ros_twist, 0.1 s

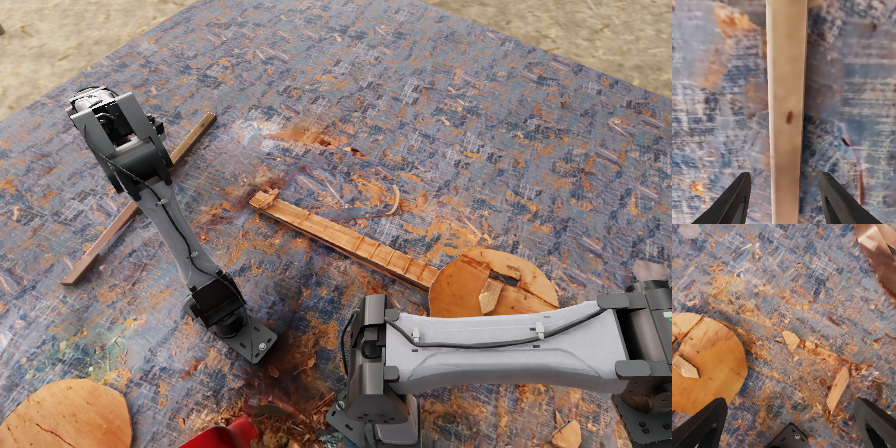R 162 -407 292, 32 -30 -90, -72 -70 -2, 92. L 142 575 43, 17 5 -98, 23 -97 -1, 52. Camera -156 -194 844, 46 33 -82, 58 -81 0

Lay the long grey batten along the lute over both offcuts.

right_twist: {linear: {x: 0.000, y: 0.000, z: 0.000}, angular: {x: 0.00, y: 0.00, z: 0.00}}
right_gripper: {position: 0.092}
left_twist: {linear: {x: 0.000, y: 0.000, z: 0.000}, angular: {x: 0.00, y: 0.00, z: 0.00}}
left_gripper: {position: 0.052}
